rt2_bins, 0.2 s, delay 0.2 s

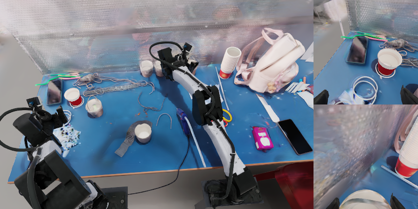R 627 -187 104, 56 -78 -28, -79 -60 8, 60. L 339 461 153, 90 25 -37, 27 -96 1, 88. Camera -95 36 828, 54 -2 -84, -7 -100 -1

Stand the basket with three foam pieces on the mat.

0 128 128 127 128 129 129 93 128 128 128 128 128 128 12
